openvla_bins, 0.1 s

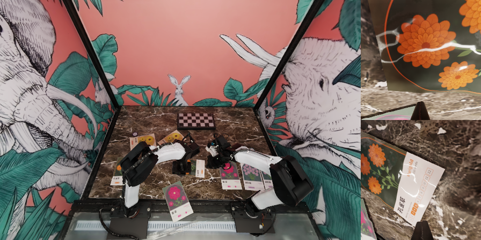R 161 272 860, -46 56 69, 87 14 46, 0. L 6 320 849, -1 77 64, 100 3 -2, 0. Camera 883, 1 -64 -77

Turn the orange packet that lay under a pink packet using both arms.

125 129 129 127 130 132 0 128 128 128 129 128 127 1
